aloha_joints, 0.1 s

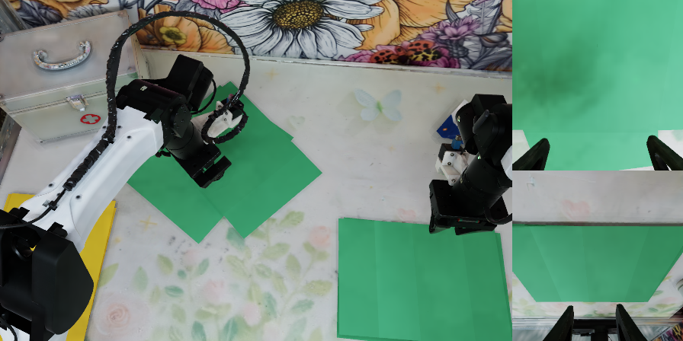R joints 1 122 107 -88 0 1, 356 -294 111, -23 0 -97, 0 -100 0, 39. L joints -18 133 118 -63 5 25, 470 132 75, 16 -14 -98, -69 -72 -1, 93. Camera 149 3 772, 40 3 -92, 8 -100 0
[-0.318, 2.325, 2.055, -1.099, 0.082, 0.434, 0.99, 0.023, 2.128, 1.872, -1.543, -0.006, 0.026, 0.42]

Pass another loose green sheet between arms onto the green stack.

[-0.325, 2.326, 2.055, -1.089, 0.107, 0.438, 1.00, 0.023, 2.133, 1.870, -1.537, -0.006, 0.026, 0.42]
